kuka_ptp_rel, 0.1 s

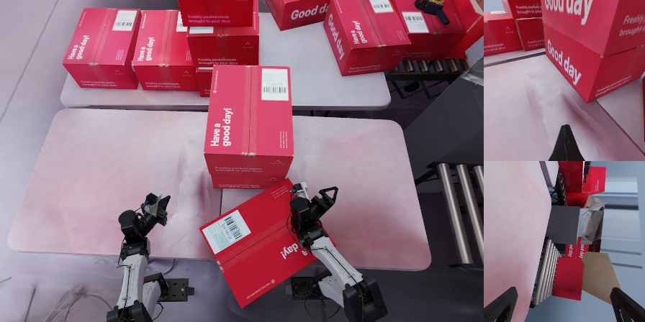R joints 24 70 35 2 70 -59, 316 -342 218, 65 -74 -19, 13 -14 98, 94. L joints 14 57 23 12 42 14, 318 274 192, 83 -48 -28, -49 -87 1, 0. Camera -17 0 1248, 42 -1 -91, -1 -100 1

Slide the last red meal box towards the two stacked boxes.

R: PTP_REL {A1 -1.62, A2 0.93, A3 0.49, A4 0.56, A5 0.81, A6 -0.47}
R: GRIP(94.4)
